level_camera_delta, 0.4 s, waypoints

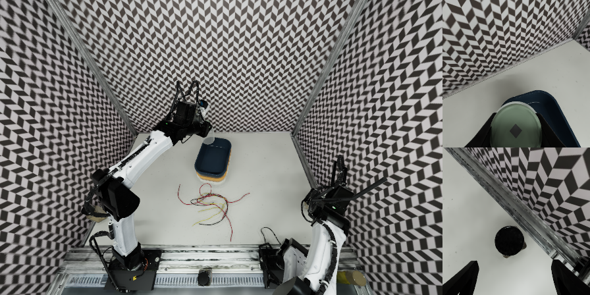R 423 650 236, 48 73 49, 73 -2 -68, 78. L -76 499 546, 41 57 71, 87 -1 -50, 41. Camera 796, -1 77 63, 100 1 0

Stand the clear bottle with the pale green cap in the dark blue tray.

R499493508505495499501 L519508502501502500459
